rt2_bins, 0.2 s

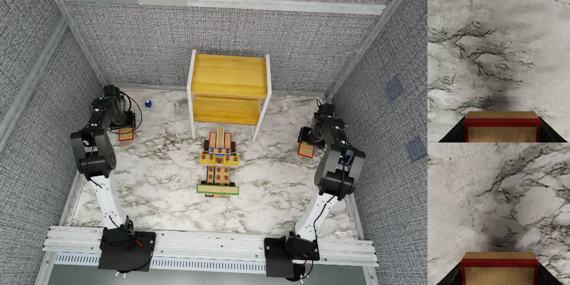R 447 -419 42, 24 -7 -97, -28 -96 0, 63. L 487 407 42, 25 4 -97, 19 -98 1, 63. Camera -91 0 981, 48 0 -88, 4 -100 2

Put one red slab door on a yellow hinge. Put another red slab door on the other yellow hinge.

0 129 128 133 128 128 128 195 128 128 128 128 128 128 192
